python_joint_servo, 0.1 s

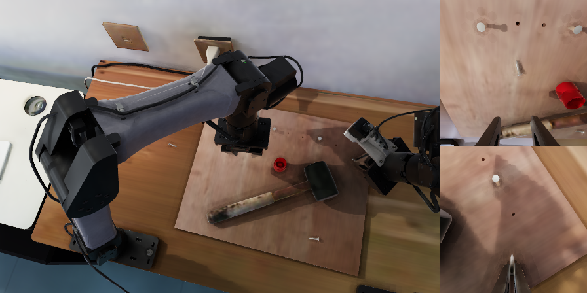R joints 9 88 40 -21 -22 -43, 284 -193 22, 26 42 -87, 84 -55 -2, 6. L joints -42 113 89 -71 8 -46, 248 58 72, -16 -4 -99, 7 -100 3, 35. Camera 50 -1 709, 29 17 -94, 22 -97 -11
right.servo_j([0.165, 1.532, 0.698, -0.368, -0.376, -0.752])
right.gripper.move(0.006)
left.servo_j([-0.732, 1.975, 1.561, -1.233, 0.146, -0.795])
left.gripper.move(0.035)

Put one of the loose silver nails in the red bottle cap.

right.servo_j([0.173, 1.549, 0.699, -0.368, -0.358, -0.752])
right.gripper.move(0.000)
left.servo_j([-0.702, 1.862, 1.448, -1.198, 0.047, -0.515])
left.gripper.move(0.034)
